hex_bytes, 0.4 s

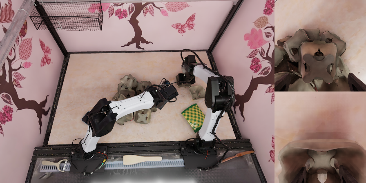R 321 883 569, 0 97 24, 100 0 3, 52. L 95 789 412, -3 81 59, 80 38 -47, 92. Camera 917, 0 87 49, 100 0 0

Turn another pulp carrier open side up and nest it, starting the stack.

8008008008008008004B97F780289E800800800000
